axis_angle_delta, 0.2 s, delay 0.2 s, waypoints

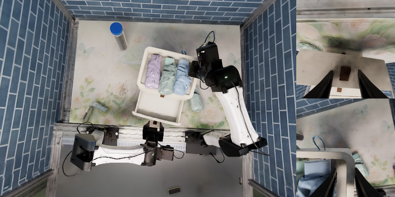R 350 -186 269, 43 1 -90, -18 -98 -9, 40. L 77 -10 135, 65 -11 -75, 6 99 -10, 56. Camera 124 24 926, 11 1 -99, 5 -100 -1

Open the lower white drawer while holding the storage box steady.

right position: -0.1 -1.7 4.7; rotation: -0.93 0.04 -0.37 3.9; gripper: 4.0
left position: -0.9 0.6 -0.5; rotation: 0.98 -0.06 -0.18 2.2; gripper: 5.6
